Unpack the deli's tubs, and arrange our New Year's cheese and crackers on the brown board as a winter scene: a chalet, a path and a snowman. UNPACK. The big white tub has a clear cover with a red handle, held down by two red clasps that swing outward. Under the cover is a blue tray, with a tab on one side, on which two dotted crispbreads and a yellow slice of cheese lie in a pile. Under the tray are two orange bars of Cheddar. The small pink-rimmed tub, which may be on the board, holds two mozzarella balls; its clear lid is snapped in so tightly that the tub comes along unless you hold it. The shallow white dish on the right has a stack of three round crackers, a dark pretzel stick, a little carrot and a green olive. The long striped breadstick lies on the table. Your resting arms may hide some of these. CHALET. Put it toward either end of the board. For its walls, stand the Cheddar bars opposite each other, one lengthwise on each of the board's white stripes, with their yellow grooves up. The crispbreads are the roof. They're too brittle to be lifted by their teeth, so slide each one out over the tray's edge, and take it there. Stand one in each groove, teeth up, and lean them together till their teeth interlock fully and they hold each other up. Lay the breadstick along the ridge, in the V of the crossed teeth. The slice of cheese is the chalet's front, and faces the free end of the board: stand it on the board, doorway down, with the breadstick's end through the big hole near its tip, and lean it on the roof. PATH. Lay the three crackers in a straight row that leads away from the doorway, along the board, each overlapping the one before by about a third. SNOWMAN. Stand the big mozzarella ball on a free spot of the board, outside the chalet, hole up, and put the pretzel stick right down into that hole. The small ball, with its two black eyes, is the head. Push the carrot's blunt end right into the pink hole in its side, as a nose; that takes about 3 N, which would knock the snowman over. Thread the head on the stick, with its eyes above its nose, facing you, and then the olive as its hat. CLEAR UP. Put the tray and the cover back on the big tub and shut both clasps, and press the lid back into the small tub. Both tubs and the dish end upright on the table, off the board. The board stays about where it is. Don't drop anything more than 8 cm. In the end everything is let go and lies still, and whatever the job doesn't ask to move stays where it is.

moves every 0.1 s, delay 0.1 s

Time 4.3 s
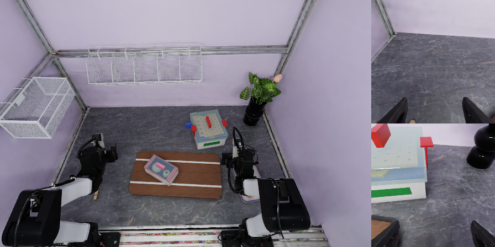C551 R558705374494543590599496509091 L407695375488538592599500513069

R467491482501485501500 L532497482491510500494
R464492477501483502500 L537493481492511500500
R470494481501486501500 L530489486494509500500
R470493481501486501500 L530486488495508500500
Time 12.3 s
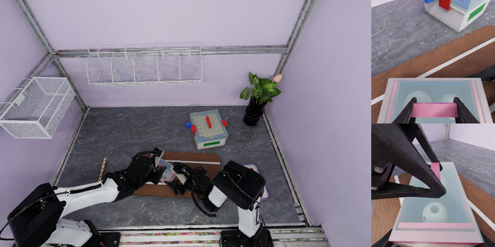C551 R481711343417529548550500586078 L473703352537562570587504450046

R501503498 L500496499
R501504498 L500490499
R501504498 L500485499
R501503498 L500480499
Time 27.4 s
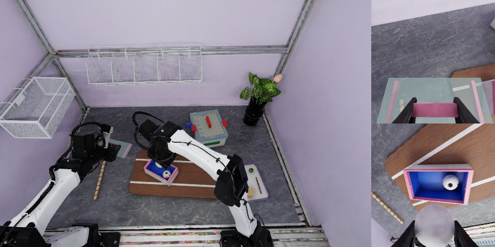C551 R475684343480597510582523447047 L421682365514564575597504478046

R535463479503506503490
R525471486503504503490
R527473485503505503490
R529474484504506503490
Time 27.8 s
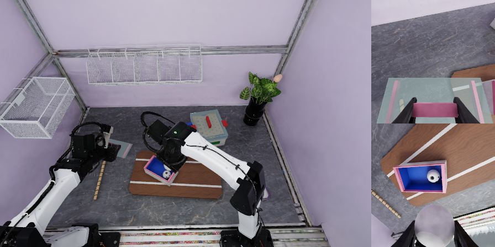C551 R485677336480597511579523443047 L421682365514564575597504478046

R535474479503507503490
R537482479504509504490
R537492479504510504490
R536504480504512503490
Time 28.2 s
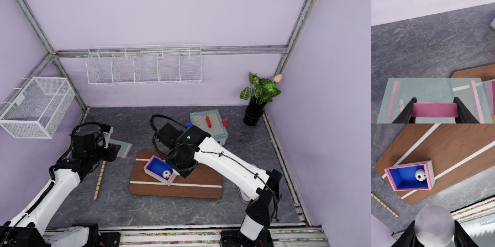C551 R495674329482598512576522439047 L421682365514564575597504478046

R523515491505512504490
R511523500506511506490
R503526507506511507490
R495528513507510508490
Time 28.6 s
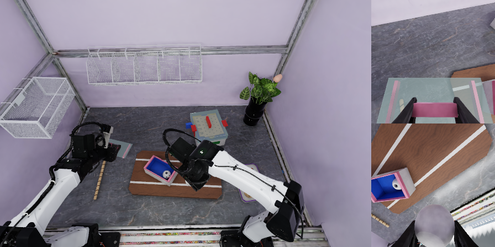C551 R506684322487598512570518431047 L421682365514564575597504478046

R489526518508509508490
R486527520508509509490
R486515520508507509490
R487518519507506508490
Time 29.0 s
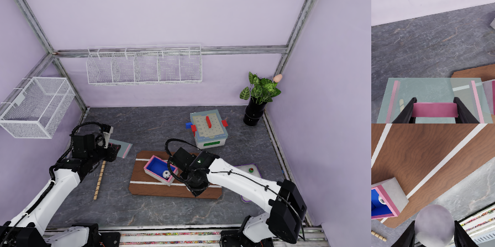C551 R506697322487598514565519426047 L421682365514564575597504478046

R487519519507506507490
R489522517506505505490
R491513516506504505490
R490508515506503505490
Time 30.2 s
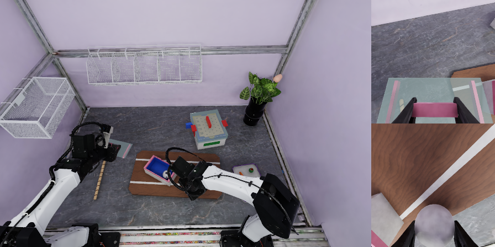C551 R504713325485597518560523423047 L421682365514564575597504478046

R496502510504501503490
R495498510504501503490
R495498510504501503490
R495498510504501503490
R496498510504501503490
R496498510504501503490
R495498510504501503490
R495498510504501503490
R495498510504501503490
R496498510504501503519
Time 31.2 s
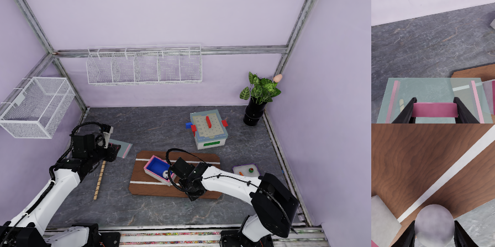C551 R504714325485597518560523423047 L421682365514564575597504478046

R496498510504501503519
R495498510504501503518
R497497508503501502500
R499497505
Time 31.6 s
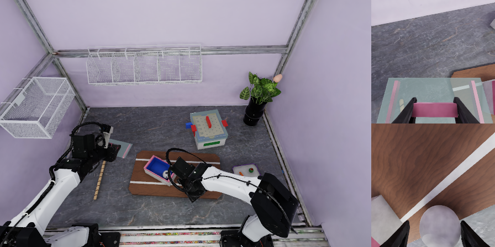C551 R503714326483596520559526424065 L421682365514564575597504478046

R501498503
R501498502
R500498501
R500498500
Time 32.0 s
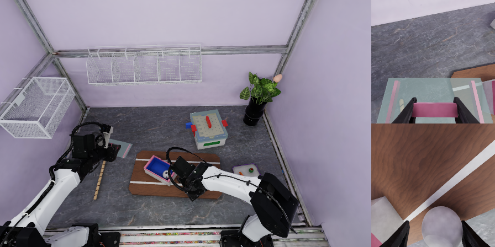C551 R503714328482596521558527423065 L421682365514564575597504478046

R499498500
R500490498
R501483497
R501475496
R501469496
R501467496
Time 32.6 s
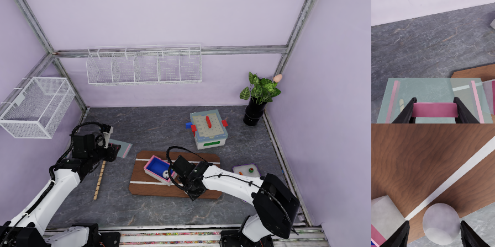C551 R503711327483596521558527423065 L421682365514564575597504478046

R502468495
R503471495
R504472494
R496472499498496498490
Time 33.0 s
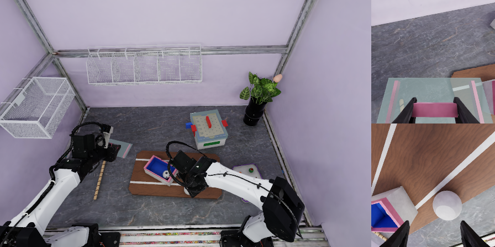C551 R503703328482596522558528424065 L421682365514564575597504478046

R487470504498493497490
R475477513497489495480
R470490515495485492485
R470500513494483490492
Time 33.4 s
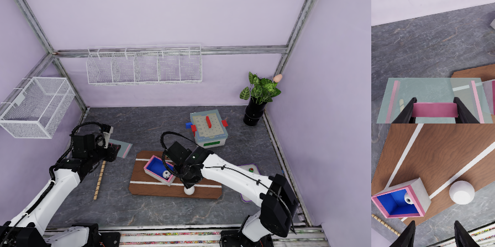C551 R497693333481596522561529427046 L421682365514564575597504478046

R470501512494482491500
R468499512494481492500
R468497512494481493500
R470503509492482492500
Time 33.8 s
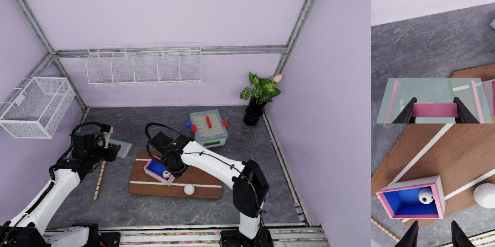C551 R486693341487598518573522435042 L421682365514564575597504478046

R475508505491483492500
R480511501491485492500
R487510496491487493500
R494512492491491493500
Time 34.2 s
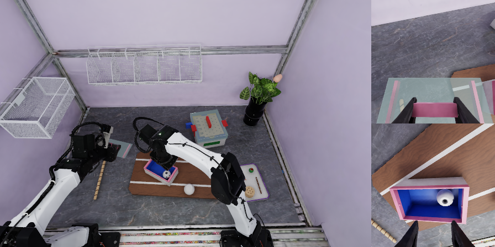C551 R476695347490599513582515445042 L421682365514564575597504478046

R499513489491493493500
R501515488491495493500
R501515488492496494500
R500513489492497495500
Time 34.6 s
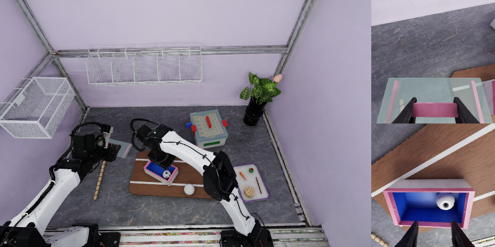C551 R476698347496600508585508449042 L421682365514564575597504478046

R500511489493497495500
R499510490493497496500
R499511490493497496500
R499509490494497497500
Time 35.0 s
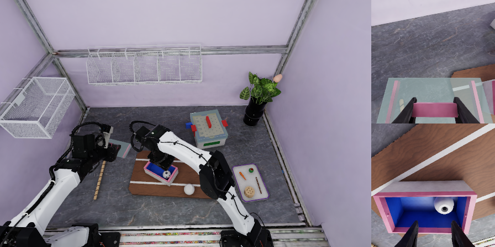C551 R476701347500600505586503449042 L421682365514564575597504478046

R499506490495498498500
R499503490495498499500
R499503490495498499500
R499503490495498499500
R499503491495498499500
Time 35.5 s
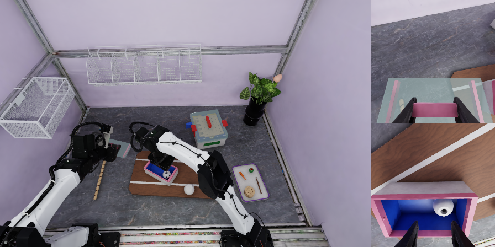C551 R476702347501600504586501449042 L421682365514564575597504478046

R498502492496498499500
R498502494497499499500
R499501495
R499500497
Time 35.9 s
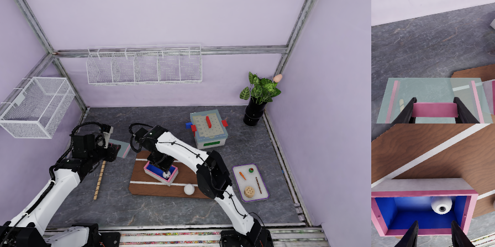C551 R476703345502600500587499450042 L421682365514564575597504478046

hold
hold
hold
hold
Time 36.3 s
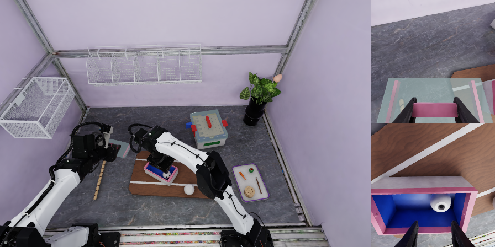C551 R475703345502600500587498451042 L421682365514564575597504478046

hold
R503508500498500496500
R506515499495500492500
R508520498494500491500
R510520497494500492500
R510512497496500494500
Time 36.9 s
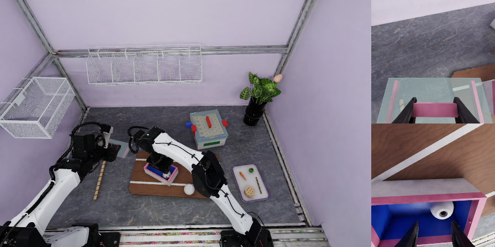C551 R475708344507600496587491451042 L421682365514564575597504478046

R508507499498500496500
R508507499498500496500
R507509500497500496500
R507511500498500496500
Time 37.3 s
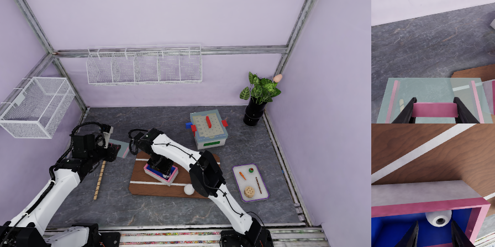C551 R476710344510599494587488451042 L421682365514564575597504478046

R507511500498500497500
R506510501
R506510501
R505508501
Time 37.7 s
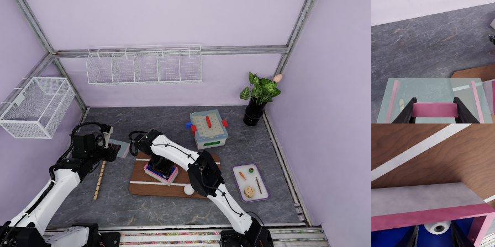C551 R477713343513599492586485452042 L421682365514564575597504478046

R504505502
R504504502
R505504501
R504503500
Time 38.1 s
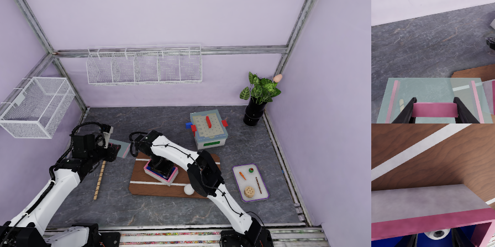C551 R477714343513599491586484452042 L421682365514564575597504478046

R503500501
R501497502
R501496502
R501496502
R501496502
R500496501
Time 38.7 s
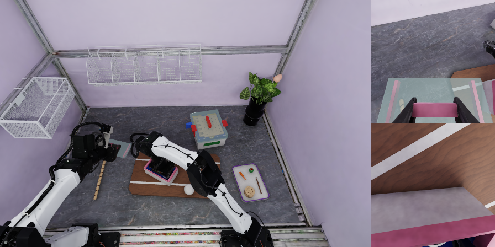C551 R478715343514599491586483452042 L421682365514564575597504478046

R500497501
R500497500
R500497500
R500497500
R500497500
R500497500
R500497500
R500497500
R500498500
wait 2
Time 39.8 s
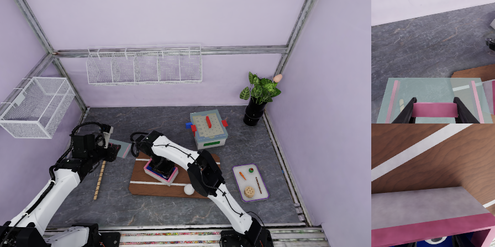C551 R478714343514599491586484452042 L421682365514564575597504478046

hold
hold
R500501500500500500460
R500501500500500500460
R500501500500500500463
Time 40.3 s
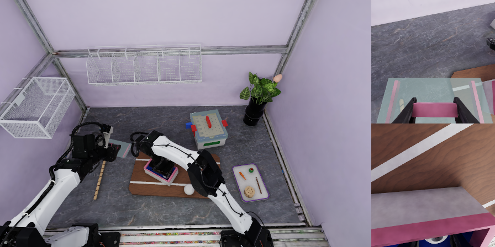C551 R478714343514599491586484452037 L421682365514564575597504478046

R500501500500500500463
R500501500500500500463
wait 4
R499485501501500501490
R497470502503501503490
R496454503505501506490
R496442503507500509490
R498439501510500512490
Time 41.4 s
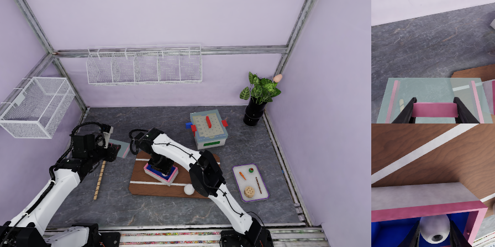C551 R477708344510599494587488452037 L421682365514564575597504478046

R499441500512500515490
R505448498510504514490
R509457498509507512490
R518470496503512507490
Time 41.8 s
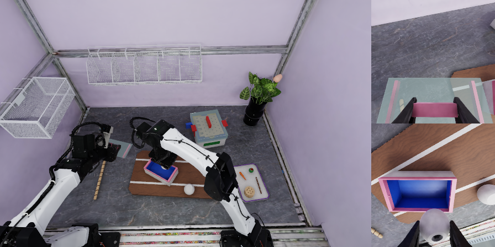C551 R479689343497600504587505451037 L421682365514564575597504478046

R526479493499517503490
R526485494497517501490
R532490491494519499490
R536492486493521499490
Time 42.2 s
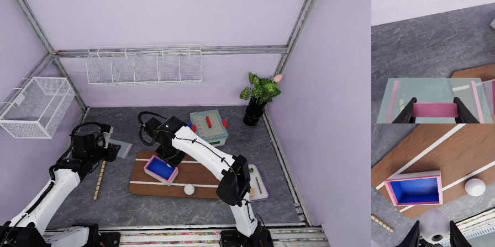C551 R487682341494600507580509440037 L421682365514564575597504478046

R530495487493518499490
R531499485493519499490
R531504485493520500490
R526507486493517500490
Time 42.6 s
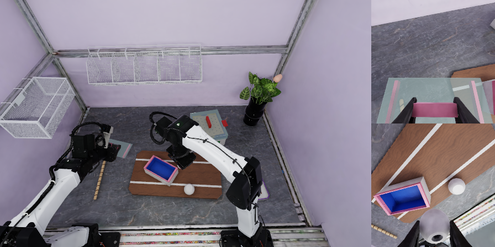C551 R498680338498600503568503427037 L421682365514564575597504478046

R526510489494518501490
R525513489494519501490
R524515489494518501490
R523517490494519501490
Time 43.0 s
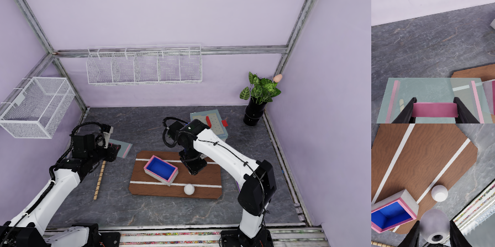C551 R510684333502600496554496416037 L421682365514564575597504478046

R522519491495519501490
R522520491495518501490
R522523492495518501490
R522525492496518502490
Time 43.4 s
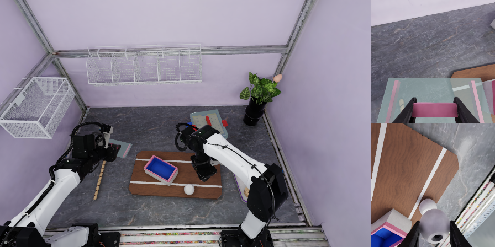C551 R520691330504599490539489409037 L421682365514564575597504478046

R522528492496518501490
R516531494497515502490
R508530498498512502490
R502527501499508503490
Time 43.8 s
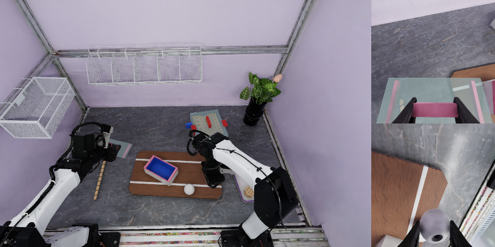C551 R529700326505599485524484404037 L421682365514564575597504478046

R497523504500506503490
R494520505500504503490
R494518504500503503490
R494514502499503502490
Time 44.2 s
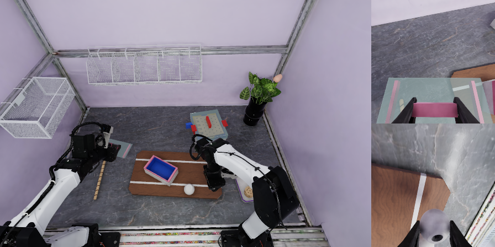C551 R530707326503599486521485403037 L421682365514564575597504478046

R495513501498503502490
R495512501497503502490
R496514500497502501490
R496514499496502501490
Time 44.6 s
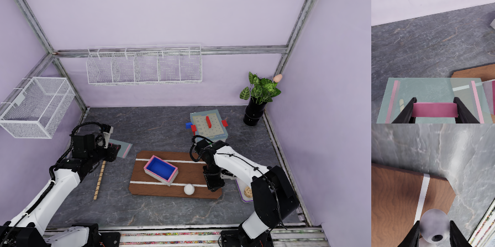C551 R530710327502599488520487403037 L421682365514564575597504478046

R497515499496502501490
R496514499496502501490
R497511499496502501490
R497508499496502501490
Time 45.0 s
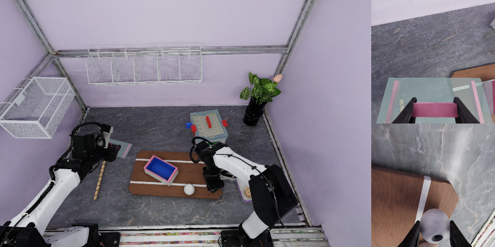C551 R530713327502599487520487403037 L421682365514564575597504478046

R497506498496502501490
R497506497496502500490
R497506497496502500490
R498505497497502500490
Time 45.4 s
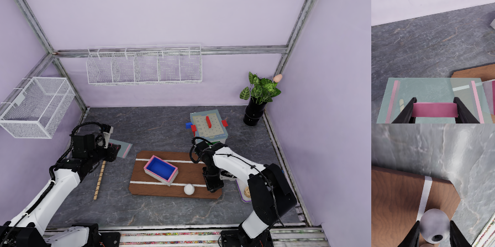C551 R530714327502599487520487403037 L421682365514564575597504478046

R498502499
hold
hold
hold
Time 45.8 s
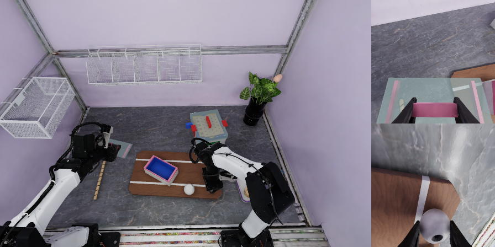C551 R529715326501599485519485403037 L421682365514564575597504478046

hold
R500499500500500500519 L515502495499502500490
R500499500500500500519 L529504491498504500490
R500499500500500500518 L539506488497505500490
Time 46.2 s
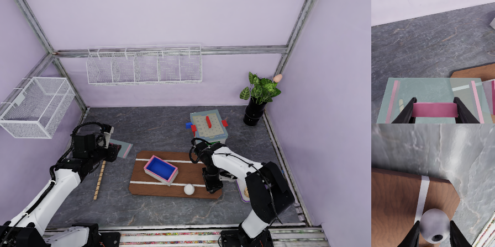C551 R529715326501599484518485403046 L423682365516564575597504476046

L539508486496504500490
L536509485496503500490
L535511485496502501490
L534512486495501501490
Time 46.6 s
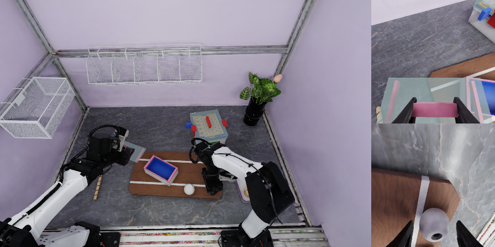C551 R529715326501599484518485403055 L439683361524565572594504466046

L534513486495501501490
L533513488495501502490
R500488501 L534510489497501502490
R500477502 L535507490498501501490
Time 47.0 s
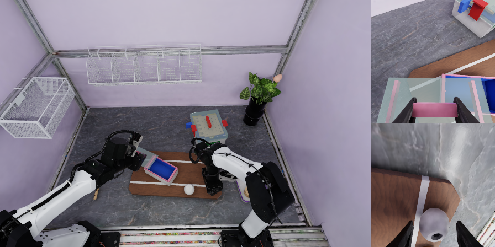C551 R529714326501599484518484403055 L453687356528569567591504459046

R500468504 L536502492499501501490
R501463502 L537500495501501500490
R504460499 L538499496502501499490
R505465496 L529500498
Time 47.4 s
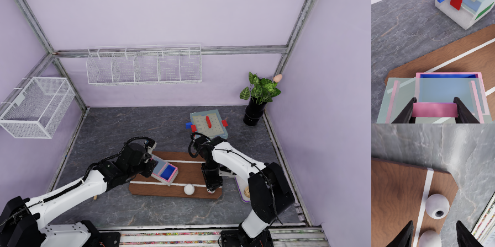C551 R528706328501599485518485403055 L466691351530572563588505452046

R509471495500494501500 L518507502502498499490
R513477494500489503500 L509512506503497498490
R517486494501482505506 L504509508503496498490
R517492497502477507506 L501508505502497499490
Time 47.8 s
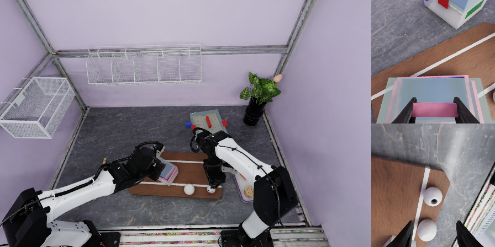C551 R530699328500599484521484404056 L472695350532571562587504451046

R517498497503473508500 L499503504501497500490
R518504495503471508500 L499501503
R518506496504469509500 L498502502
R516505499506468510500 L498502502
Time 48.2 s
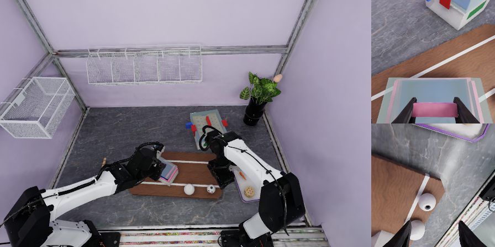C551 R536698327497599484541487410060 L472695350531571564588504452046

R515505502508468510500 L499502501
R514505502508468509500 L499502501
R514506502509468508500
R514506503509467508500
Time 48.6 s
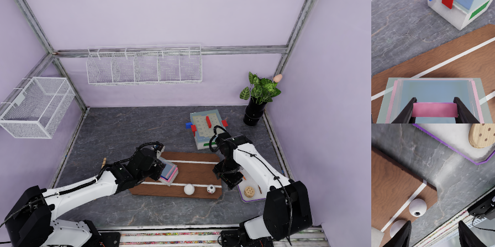C551 R542700326493599486564494423060 L472696351530571564588505453046

R515506503510467508500
R515505504511467507500
R515504504511467506500
R514503504512467506500
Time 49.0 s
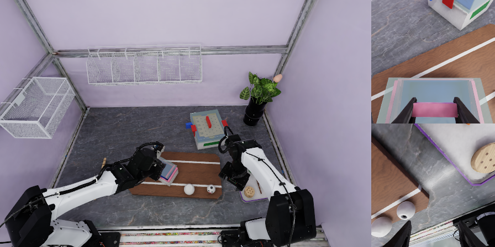C551 R548702325490599488580501440060 L472696351530571564588505453046

R514504504512467506500
R515504504512467505500
R514504505512467504500
R514503505513467504500
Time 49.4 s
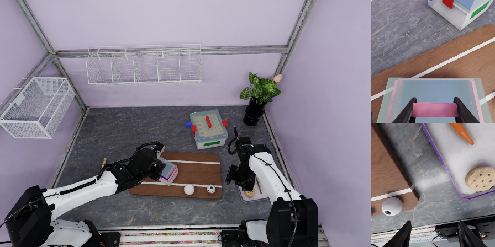C551 R554703325488599492594509466060 L472696351530571564588505453046

R514504505513467503500
R515503505513467503500
R514503505513467502500
R514504506514467501500
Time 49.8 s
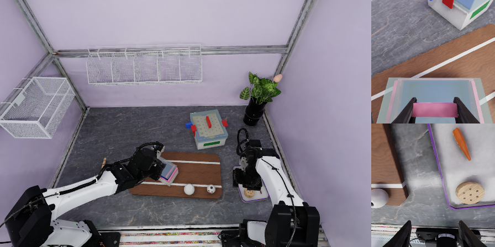C551 R560704324486599496599513492060 L472696351530571564588505453046

R514504505514467500500
R514503506514467500500
R514503506514467499500
R514503506514467499500
